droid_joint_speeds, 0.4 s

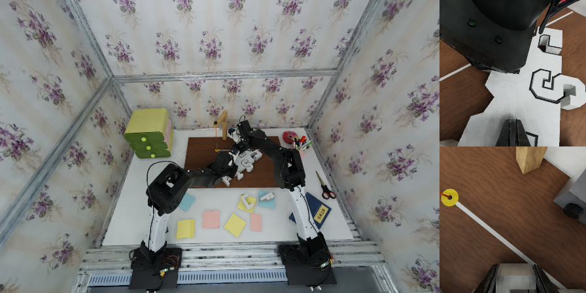R joints 21 143 121 -41 -8 -14, 540 -65 39, 38 29 -88, 61 -80 0, 36. L joints -39 120 68 17 -3 -1, 424 -38 54, 66 -49 -57, -60 -80 0, 6. Camera -124 35 866, 64 0 -77, -2 -100 -2

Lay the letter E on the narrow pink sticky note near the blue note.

[0.00, -0.01, 0.21, -0.22, 0.00, -0.01, 0.70, 0.00, 0.00, 0.00, 0.00, 0.00, 0.00, 0.93]
